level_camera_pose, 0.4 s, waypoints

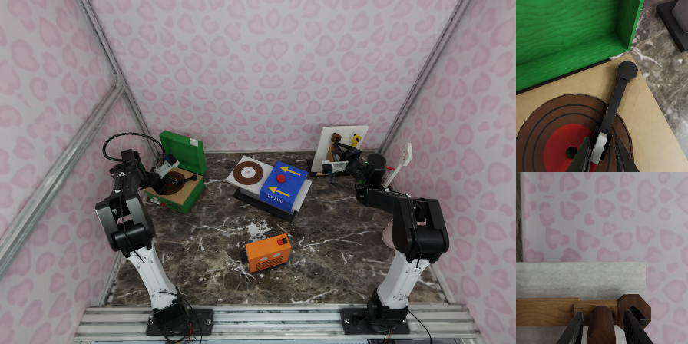R 308 661 664, -43 1 90, 0 -100 2, 38. L -344 780 585, 46 76 47, 71 0 -70, 23. Camera 887, 0 77 64, 100 0 0
R577665416457501590500400502038 L414695396546576547571500430023

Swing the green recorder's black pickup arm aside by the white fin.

R577666415457502590501400502038 L418694390536576554583501444023
